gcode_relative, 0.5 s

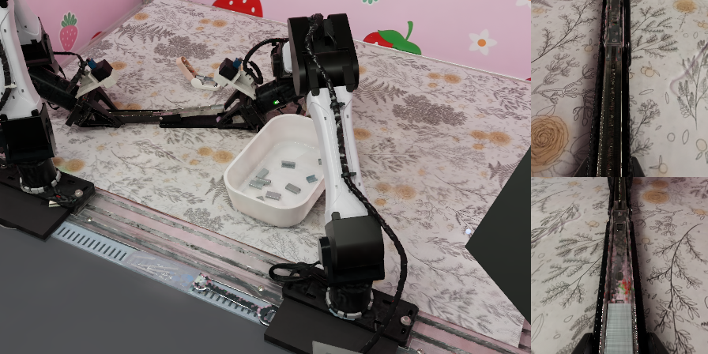R 325 102 12, -40 79 -48, 90 44 -1, 38. L 223 309 13, 36 -73 -58, -90 -44 -1, 26. Camera -535 -444 795, 65 34 -69, 45 -89 -2

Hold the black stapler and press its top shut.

T1 G91 G1 X1.0 Y-0.7 Z-1.1 A0.2 B-0.4 C-0.2 S0.0
T2 G91 G1 X-0.2 Y-0.2 Z26.5 A0.0 B0.0 C0.0 S23.8
